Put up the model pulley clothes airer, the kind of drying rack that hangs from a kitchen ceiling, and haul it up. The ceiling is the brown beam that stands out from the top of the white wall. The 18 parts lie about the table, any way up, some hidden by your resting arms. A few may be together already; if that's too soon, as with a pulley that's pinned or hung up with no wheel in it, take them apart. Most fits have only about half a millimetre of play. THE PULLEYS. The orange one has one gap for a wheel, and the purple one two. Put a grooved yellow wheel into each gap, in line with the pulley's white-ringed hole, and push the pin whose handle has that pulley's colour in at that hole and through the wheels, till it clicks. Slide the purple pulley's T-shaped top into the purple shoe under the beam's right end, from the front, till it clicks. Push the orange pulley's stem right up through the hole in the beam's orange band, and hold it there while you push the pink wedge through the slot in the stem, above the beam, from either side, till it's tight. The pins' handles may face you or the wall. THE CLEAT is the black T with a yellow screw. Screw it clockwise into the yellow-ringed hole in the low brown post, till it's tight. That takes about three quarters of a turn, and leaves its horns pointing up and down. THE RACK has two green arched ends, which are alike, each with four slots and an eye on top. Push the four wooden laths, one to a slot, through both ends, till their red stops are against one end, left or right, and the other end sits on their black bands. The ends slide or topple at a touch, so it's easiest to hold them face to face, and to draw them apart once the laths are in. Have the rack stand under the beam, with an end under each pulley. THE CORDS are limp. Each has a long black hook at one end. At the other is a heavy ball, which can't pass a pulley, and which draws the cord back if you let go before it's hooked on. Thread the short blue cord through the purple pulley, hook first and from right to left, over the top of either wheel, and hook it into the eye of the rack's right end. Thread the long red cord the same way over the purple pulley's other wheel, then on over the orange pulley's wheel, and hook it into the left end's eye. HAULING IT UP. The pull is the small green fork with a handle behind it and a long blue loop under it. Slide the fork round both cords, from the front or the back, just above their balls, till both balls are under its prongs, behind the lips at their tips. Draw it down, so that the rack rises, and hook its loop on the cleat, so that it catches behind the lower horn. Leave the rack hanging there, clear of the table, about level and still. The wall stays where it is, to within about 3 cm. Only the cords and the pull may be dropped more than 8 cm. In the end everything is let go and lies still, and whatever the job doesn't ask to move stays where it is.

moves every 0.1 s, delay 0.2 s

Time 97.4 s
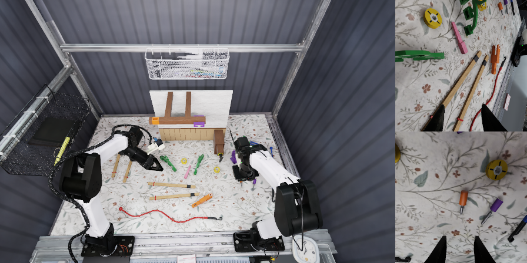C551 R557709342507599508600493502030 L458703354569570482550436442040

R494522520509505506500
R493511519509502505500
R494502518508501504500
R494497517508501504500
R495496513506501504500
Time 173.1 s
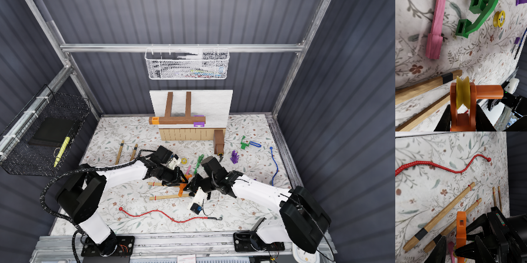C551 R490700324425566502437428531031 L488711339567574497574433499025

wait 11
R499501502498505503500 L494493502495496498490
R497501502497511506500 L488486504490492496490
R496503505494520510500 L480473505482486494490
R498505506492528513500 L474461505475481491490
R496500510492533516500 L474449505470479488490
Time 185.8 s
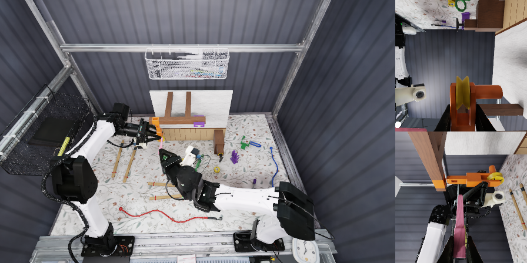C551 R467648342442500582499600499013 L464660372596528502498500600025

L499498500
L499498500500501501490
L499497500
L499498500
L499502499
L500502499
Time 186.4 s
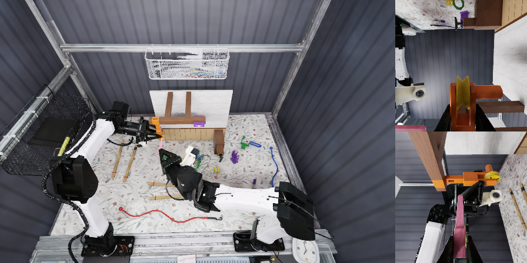C551 R467648342442500582499600499013 L464658372596529502499498600025

L500502499
L500502499
L500502499
L500502499
L500501499
hold
L500500499
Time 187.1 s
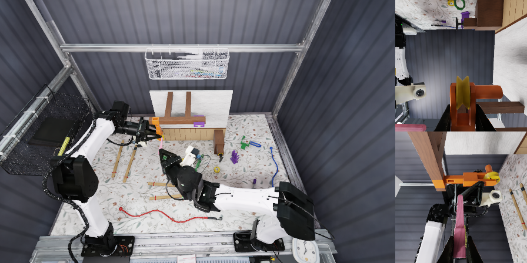C551 R467648342442500582499600499013 L464658372596529501499499600025

L500499500
L500498500
L500497500
L500496500
L500495500
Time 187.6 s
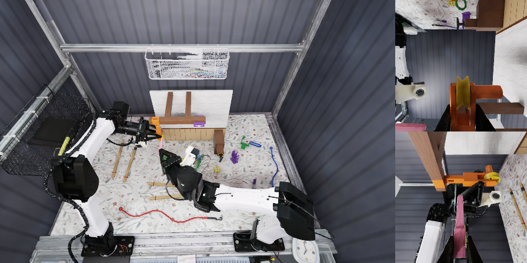C551 R467648342442500582499600499013 L464658372596529501499501600025

L500495500
L500495500
L500495500
L500495500
L500496500
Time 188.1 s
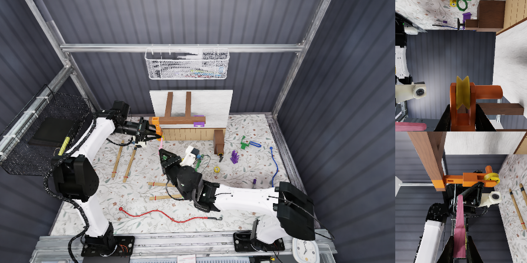C551 R467648342442500582499600499013 L463658372595530501499501600025

L500496500
L500496500
L500496500
L500496500
L500496500
L500497500
L500499500
L500501501
L500502501
L500503500
L500505500
L500505500
L500505500
L500505499
L500505499
L500504499
L500504499
L500504499
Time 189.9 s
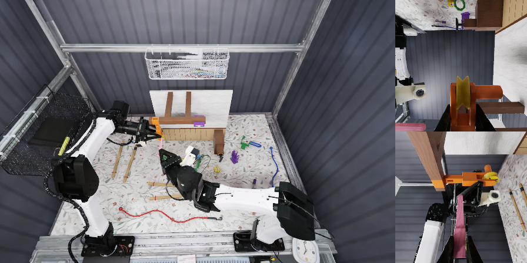C551 R467648342442500582499600499013 L463658372596529501499498600025

L500504498
L500503498
L499502498
L499500498
hold
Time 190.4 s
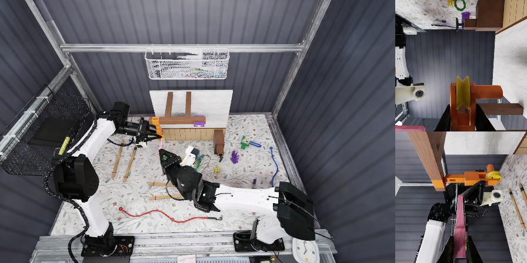C551 R467648342442500582499600499013 L464659372596528501499500600025

hold
hold
hold
hold
hold
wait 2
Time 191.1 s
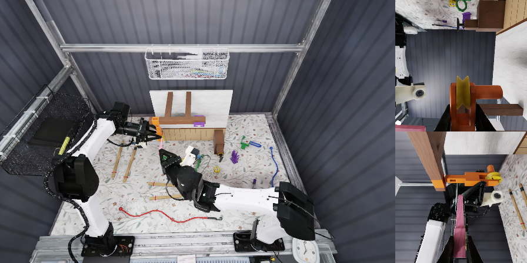C551 R467648342442500582499600499013 L464659372596528501499501600025

hold
hold
hold
hold
hold
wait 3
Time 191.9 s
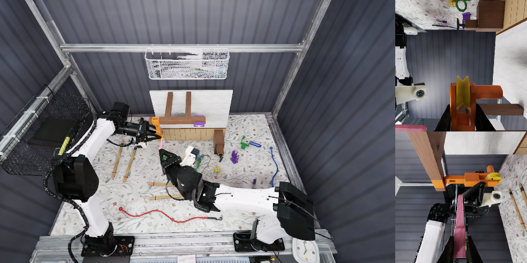C551 R467648342442500582499600499013 L463659372596529501499501600025

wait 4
L500499500
L500497500
L499497500
L499497500
L500497501
L500497501
L501497501
L501498501
L500498500
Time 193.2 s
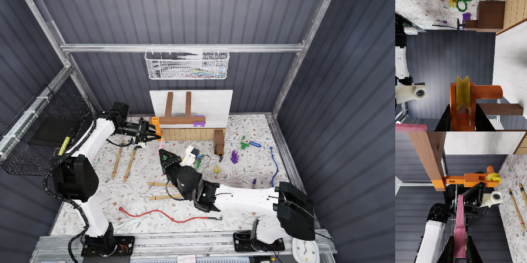C551 R467648342442500582499600499013 L463659372596529501499501600025

L500498500
L501498500
L500498500
L500499500
L500498500
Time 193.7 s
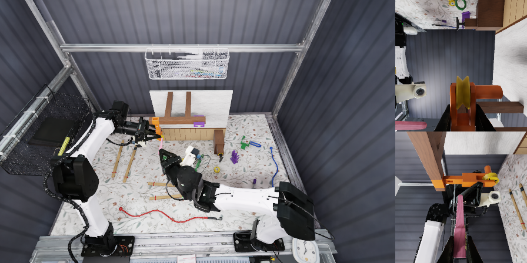C551 R467648342442500582499600499013 L463658372596529501499500600025

L500498500
L501498501
hold
hold
hold
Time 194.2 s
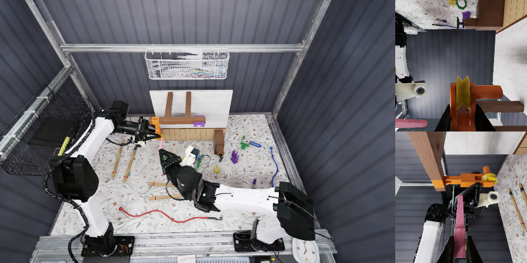C551 R467648342442500582499600499013 L463657372596530501499500600025

hold
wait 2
L501498501
L501497501
L501496500
L501495500
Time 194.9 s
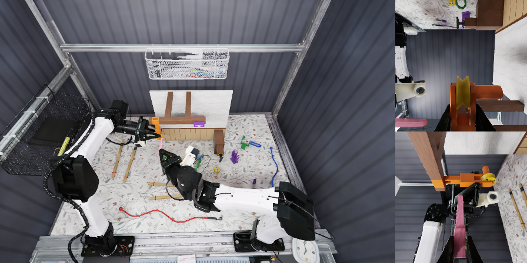C551 R467648342442500582499600499013 L463656372595530501499499600025

L501496500
L501496500
L501497499
L501498499497500500490
L501498499
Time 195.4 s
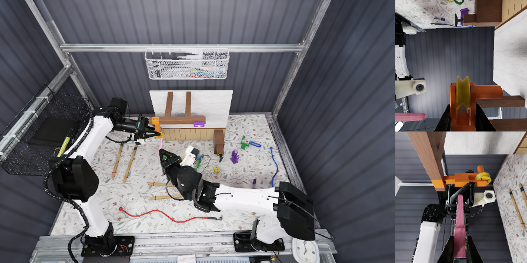C551 R467648342442500582499600499013 L463653372596529502499498600025

L501498499
L501499500
L501498500
L501497500
L501495500
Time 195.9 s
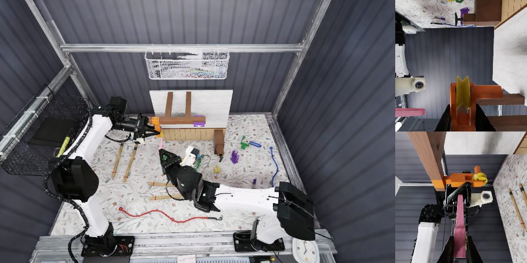C551 R467648342442500582499600499013 L463652372595531502498498600025

L501494500
L500500500500500500490
hold
hold
hold
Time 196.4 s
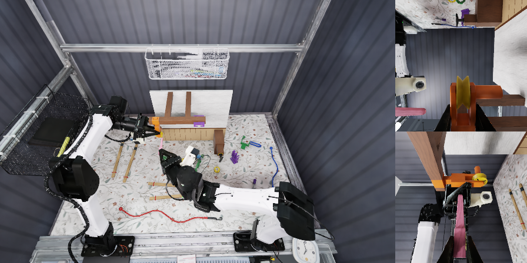C551 R467648342442500582499600499013 L463652372595531502499499600025

hold
hold
L501499500
L502498500
L501496500
L501495500
L500494500
L500492500
L500491500
L500489500
L500488500
L500500500
L500500500500500500490
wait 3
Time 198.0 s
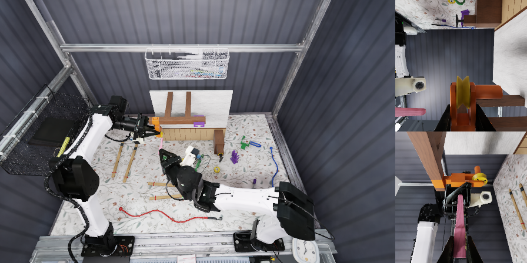C551 R467648342442500582499600499013 L463652372595532502498499600025

L500500499
L501501497
L499501497
L498501496
L499500496
L501499495
L502498496
L503497497
L500497499
L498496500
L498495500
L498495500
L500494498
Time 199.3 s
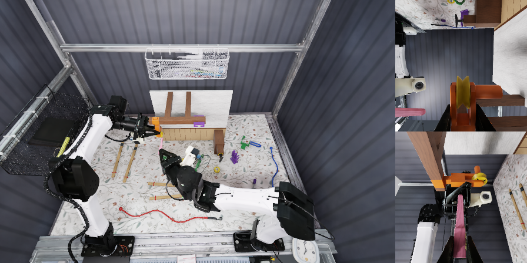C551 R467648342442500582499600499013 L463652372595532502498498600025

L502493497
L502493496
L503492496
L500491496
L499491497
L498490498
L497489499
L500500500
L500500500500500500490
hold
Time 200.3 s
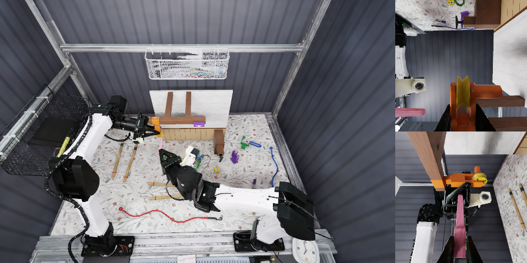C551 R467648342442500582499600499013 L463652372594534502498499600025

hold
L500500500500500498490
L500500500500500497490
L500501499500500496490
L499501499500500496490
L499501499500500497490
L500500500500500500490
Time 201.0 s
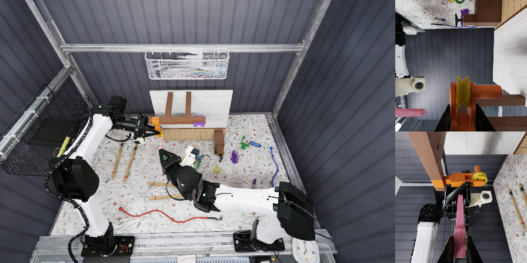C551 R467648342442500582499600499013 L463652372595530502498498600025

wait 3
L500499500
L500498500
L500497499
L500496499
L500495499
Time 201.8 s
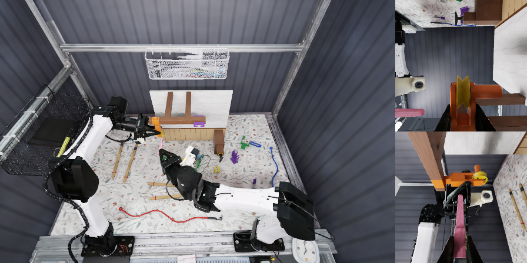C551 R467648342442500582499600499013 L464652372595530502498498600025

L500494499
L500493499
L500494499
L501495499
L501495499
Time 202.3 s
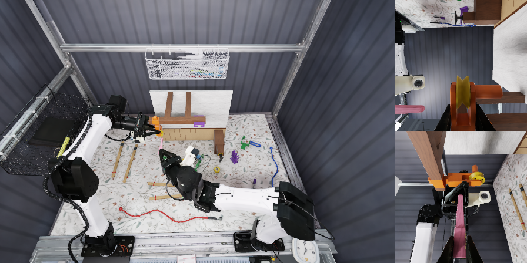C551 R467648342442500582499600499013 L463650372595531503498498600025

L501495499
L501493499
L501492499
L501492499500501497490
L502492499500502496490
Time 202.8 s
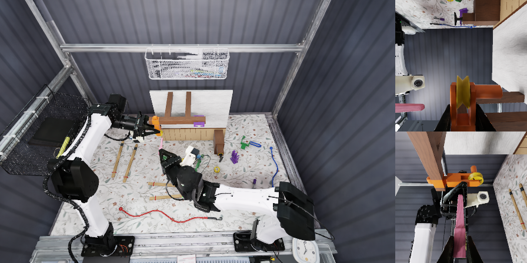C551 R467648342442500582499600499013 L463650372595532503497498600025

L502492499500502496490
L502492499500502496490
L502493499501502496490
L502493500501502496490
L502493500501502496490
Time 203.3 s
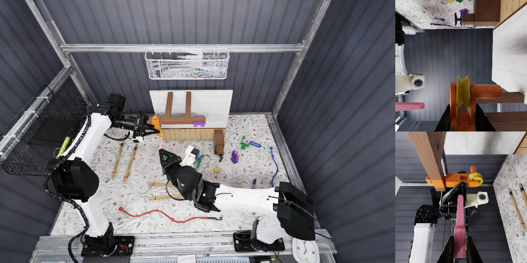C551 R467648342442500582499600499013 L463649372594533503497499600025

L502493500501502496490
L502494500501501496490
L501495500501501497490
hold
hold
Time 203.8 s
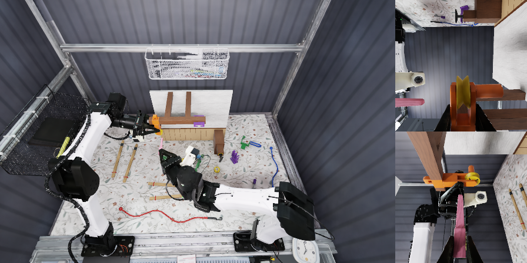C551 R467648342442500582499600499013 L463648372595531502498498600025

R500488501
R500476501
R489461502501499499490
R479446504503498501490
R478455510503498500490
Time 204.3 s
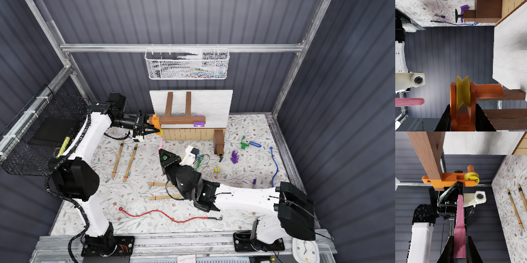C551 R466645343442502582500600498013 L463648372595531502498499600025

R479479514501499497490
R480504515499499492490
R484511513499499492490
R490506512500499495490
R493501511500499497490
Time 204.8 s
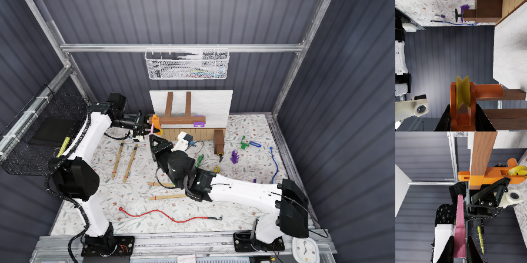C551 R460632347442498581498600501013 L463648372595531502498499600025

R494498512
R494499511
R495501509
R496503508
R496502507
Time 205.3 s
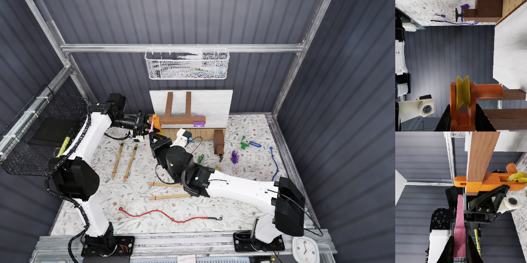C551 R460632350442499581499600501013 L463648372595530502498499600025

R497502507500500499490
R496502506
R496502505
R495502504
R495502504
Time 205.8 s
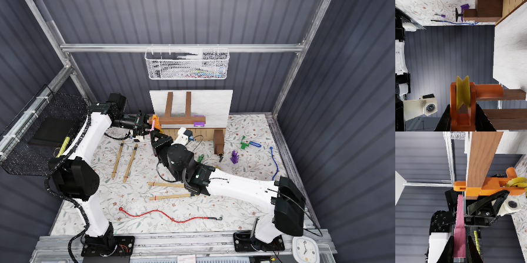C551 R461632351442499581500600501013 L463648372595530502498499600025

R495502503
R495502503
R495501503
R497498502
R499497501
R500498500
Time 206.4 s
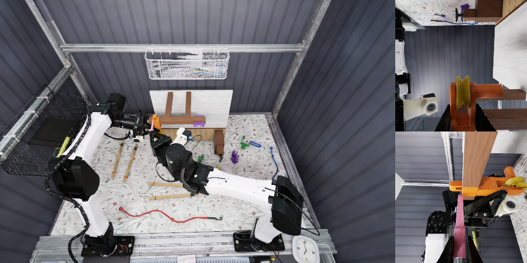C551 R459633352441500581500600501013 L463648372595530502498499600025

hold
hold
hold
L500500500
L500501500
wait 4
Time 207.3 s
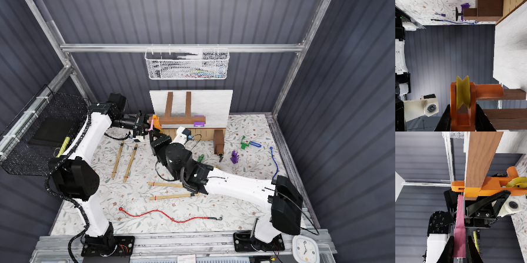C551 R459633352441499581500600501013 L464648372596530502499499600025

hold
hold
hold
hold
R500501500500501499490
R500502500500501497490
R500502501
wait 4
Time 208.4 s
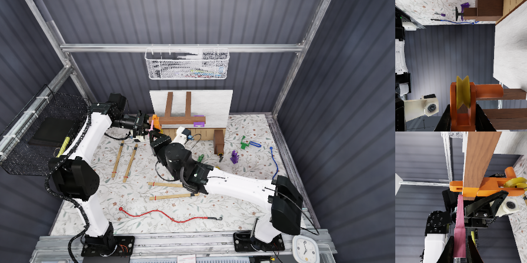C551 R459633352441501581503600501013 L464648372596529502499498600025

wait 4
R502500501
R502500502500501501490
R502500503
R503500503
R503500504500501500490
R503500505
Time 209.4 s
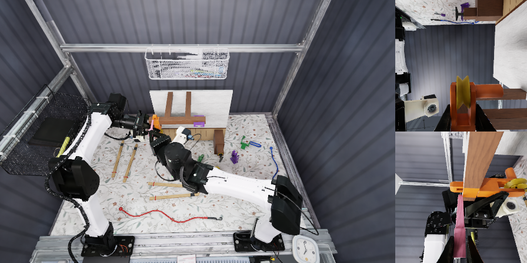C551 R459633353442501581503600501013 L464648372596529502499498600025

R503500504500502501490
R503500504
R504500505
R504500505
R504500505
R503500505
R503500505
R503500505
R503500504
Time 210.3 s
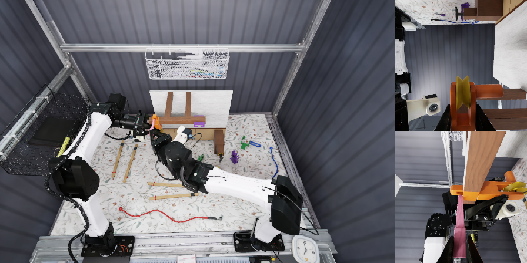C551 R460633354443501582503600501013 L464648372596529502499498600025

R502500503
R502500503
R502500503
R502500503
R502500503
R502500503
R502500503
R502500503
R502500503
R502500501
R501500499
R501500498
R501500497
R499500495500499500490
R497500493500497500490
R494500491500496500490
R494500491500495500490
R495500491500496500490
R495500491500496500490
R497500493500497500490
R498500495
R498500495
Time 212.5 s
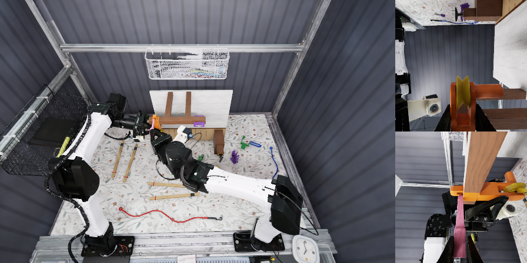C551 R460633354442501582503600501013 L464648372595530502499498600025

R498500495
R498500495
R498500495
R498500495
R499500495
R499500496
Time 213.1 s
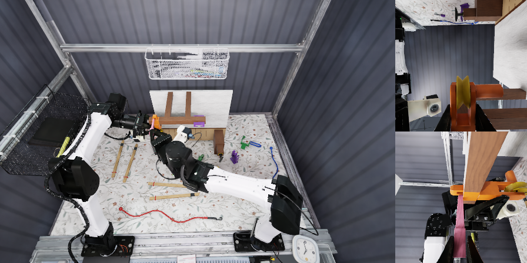C551 R460633354441501581503600501013 L464648372595530502499498600025

R500500496
R500500496
R501500497
R501500498
hold
hold
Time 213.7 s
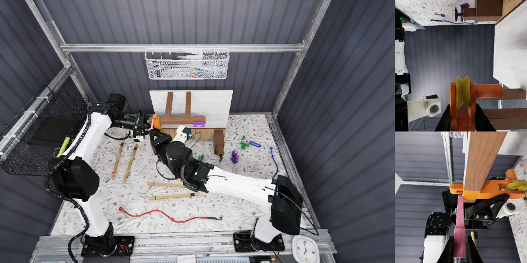C551 R460633353441501581503600501013 L464648372595530502499498600025

hold
R500500497501500501490
R499500495
R499500496
R498499497
R499498499
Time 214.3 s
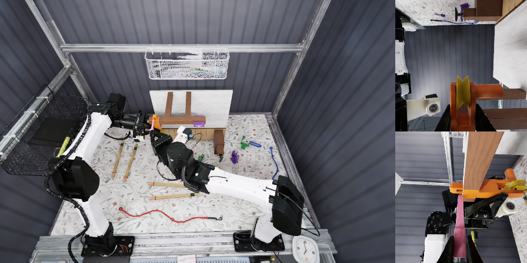C551 R460634352440501580503600501013 L464648372595530502499498600025

R499497499
R499497499
R499497499
R499497500
R500497501
R500497501
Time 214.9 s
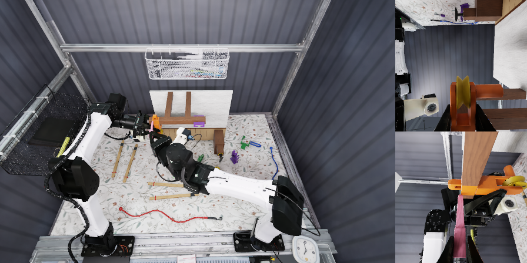C551 R459634352440501580503600501013 L464648372595530502499498600025

R500498501
hold
hold
hold
hold
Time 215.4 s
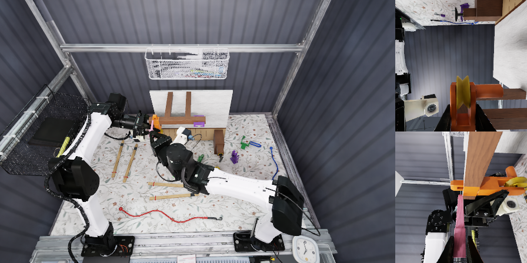C551 R460633352440500580502600502013 L464648372595530502499498600025

hold
R499500502
R500501504
R500501504
R500501503
R499501502
R499501502
R499501503
R499501503
R499501502
R499501502
R499501501
R499501501
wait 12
R500499501
R501499502
R502500503
R502501504
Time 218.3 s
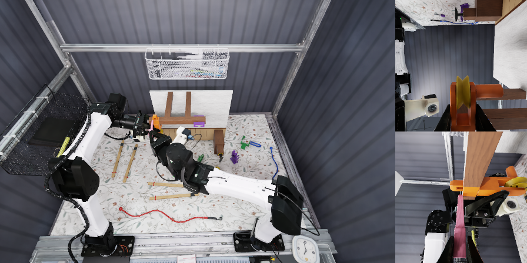C551 R459633352440500580502600502013 L464648372595530502499498600025

R502501503
R501501503
R501500502500501500490
R502501502
R502501503
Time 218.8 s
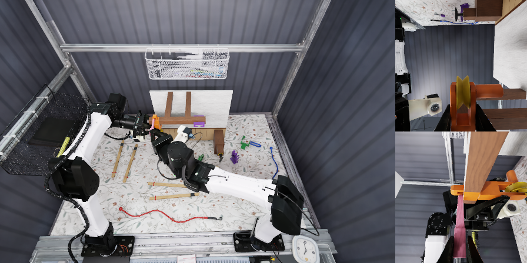C551 R460633354441500580502600502013 L464648372595530502499498600025

R503501504
R502501504
R503501504
R503501504
R503501503
R503501503
R503501504
R502501503
R502501503
R502501503
R502501503
R502501503
R502501503
R502501503
R502501503
R502501501
R502501500
R502501499
R502501498
R499501496499502500490
R497501494
R494500493
R494500493
R495500494
R497501494
R498501496
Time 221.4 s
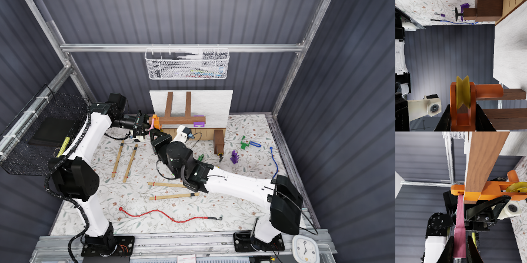C551 R460633354441499581502600502013 L464648372595530502498498600025

R499501498499502500490
R499501498
R499501497
R499501496
R499501496
R499501497
R499501497
R499501498
R499502498
R499502498
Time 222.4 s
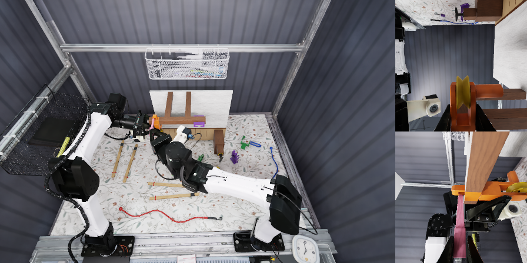C551 R460632354443499582501600502013 L464648372595530502498498600025

R498502498
R498502498
R498502498
R498502498
R498502499
R499502499
hold
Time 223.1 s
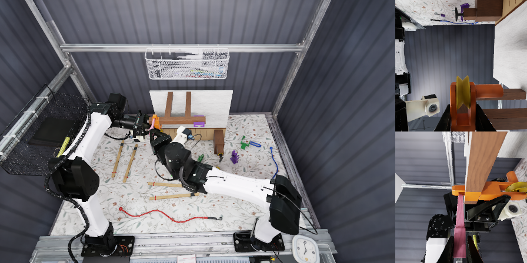C551 R460633354444499583501600501013 L464648372595530502498498600025

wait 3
R498500498
R497501496
R496501495
R497501496
hold
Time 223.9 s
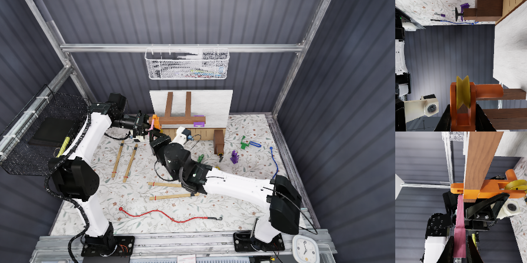C551 R459633353443500582502600501013 L464648372595530502498498600025

hold
hold
hold
hold
hold
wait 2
